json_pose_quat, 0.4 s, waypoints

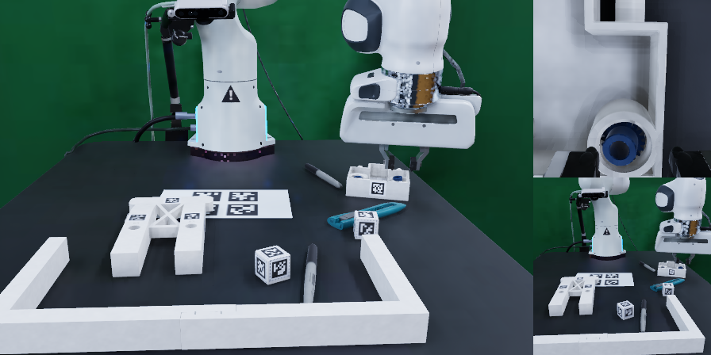R 303 267 62, -17 6 -98, 32 95 0, 25. Camera 1059 -27 279, -95 9 -30, 10 100 1
{"arm": {"position": [0.303, 0.267, 0.062], "rotation": [0.087, -0.159, -0.983, -0.015], "gripper": 0.025}}

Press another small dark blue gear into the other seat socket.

{"arm": {"position": [0.301, 0.264, 0.065], "rotation": [0.060, -0.163, -0.985, -0.010], "gripper": 0.014}}
